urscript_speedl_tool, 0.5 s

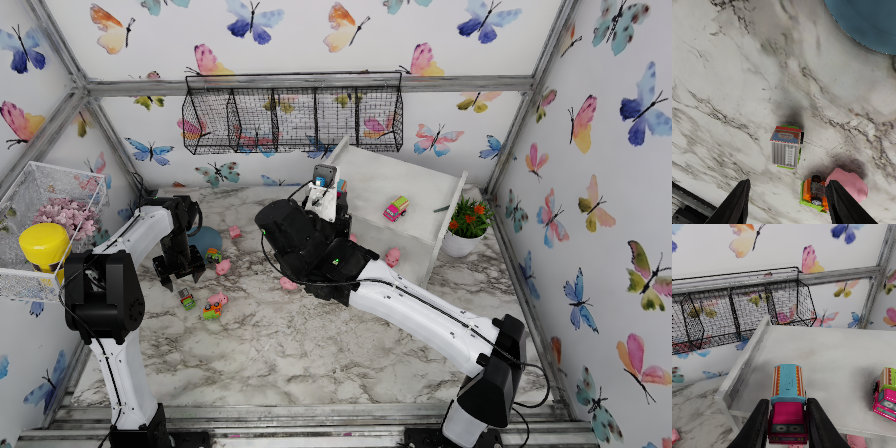R -3 497 472, 28 16 95, 96 2 -29, 26. L -392 815 477, -15 98 -15, 80 21 56, 53. Camera 893, 0 77 63, 100 0 0

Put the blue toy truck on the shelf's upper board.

speedl(in_tool([0.015, 0.006, 0.029, -0.13, -0.04, 0.03]), a=5) # right
rq_move(190) # right
speedl(in_tool([0.000, 0.000, 0.000, 0.00, 0.00, 0.00]), a=5) # left
rq_move(103) # left
